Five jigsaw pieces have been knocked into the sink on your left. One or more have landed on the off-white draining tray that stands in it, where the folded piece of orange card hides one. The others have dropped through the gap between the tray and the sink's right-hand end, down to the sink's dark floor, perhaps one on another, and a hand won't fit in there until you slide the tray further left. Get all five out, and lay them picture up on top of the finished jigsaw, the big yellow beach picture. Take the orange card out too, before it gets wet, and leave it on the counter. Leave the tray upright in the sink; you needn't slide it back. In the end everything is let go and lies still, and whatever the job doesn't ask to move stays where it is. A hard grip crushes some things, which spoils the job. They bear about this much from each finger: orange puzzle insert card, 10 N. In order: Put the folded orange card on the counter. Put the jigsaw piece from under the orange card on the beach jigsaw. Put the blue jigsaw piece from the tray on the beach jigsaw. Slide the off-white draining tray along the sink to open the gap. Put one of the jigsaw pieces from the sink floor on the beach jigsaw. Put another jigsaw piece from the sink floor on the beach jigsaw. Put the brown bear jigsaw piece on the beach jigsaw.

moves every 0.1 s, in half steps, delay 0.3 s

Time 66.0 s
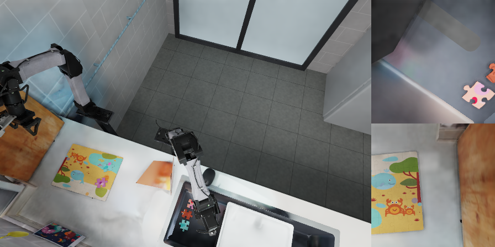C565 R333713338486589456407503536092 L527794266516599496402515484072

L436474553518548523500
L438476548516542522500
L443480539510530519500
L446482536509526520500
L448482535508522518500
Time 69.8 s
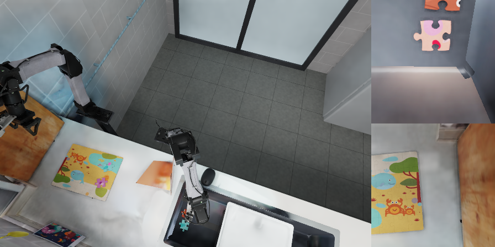C565 R333713338486589456407503536092 L511805281501599512406496534072

L497550499
L498544496
L499538494
L498536496
L497536499
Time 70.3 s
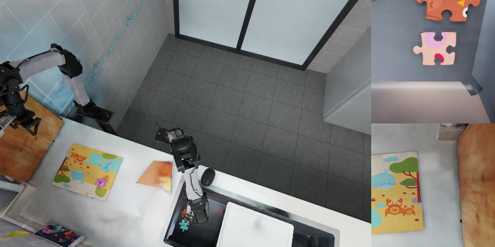C565 R333713338486589456407503536092 L511811280501599511406497535072

L496536502
L496534502
L497528503
L498522501
L499518503
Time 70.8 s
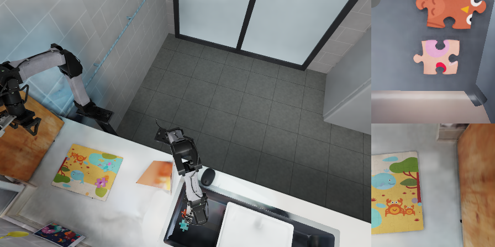C565 R333713338486589456407503536092 L511815279501599510406498535072

L499518503
L497518503
L497518503
L498516505
L499510503
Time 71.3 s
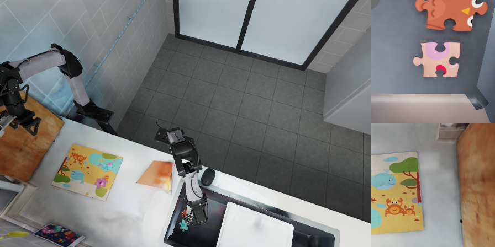C565 R333713338486589456407503536092 L511816279502600509406498535072

L502504499
hold
hold
hold
hold
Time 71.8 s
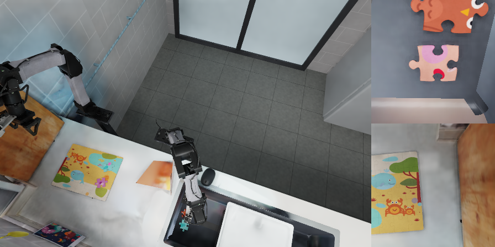C565 R333713338486589456407503536092 L511818280502600509406498534072

L502530499
L500586500
L499612503
L501580497
L507528480490500498500
L511494465487500495500
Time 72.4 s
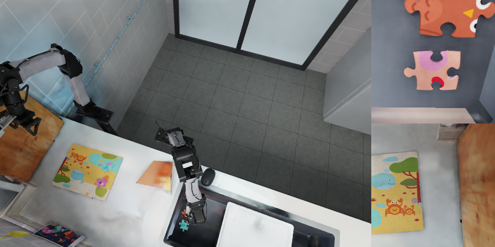C565 R333713338486589456407503536092 L510829283500599514406496534072

L508490473490500496500
L507488480492500497500
L506488482493500499500
L506488484
L505488487
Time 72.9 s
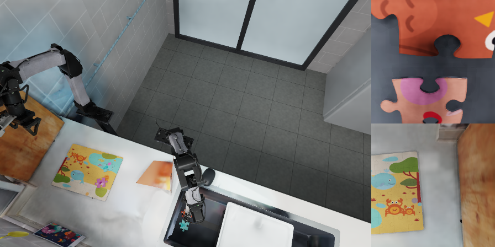C565 R333713338486589456407503536092 L510834282501599512406497534072

L505488487
L505488487
L504490490
L503492492
L502496495
hold
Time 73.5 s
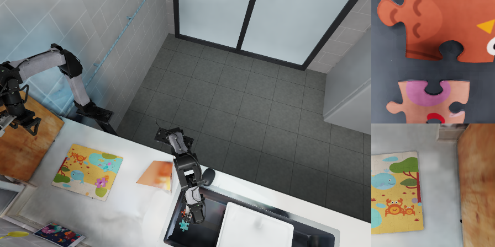C565 R333713338486589456407503536092 L510833281502599510406498534072

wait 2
L499508498
L499516498
L500524500
L498530505
L497536512
L493540520
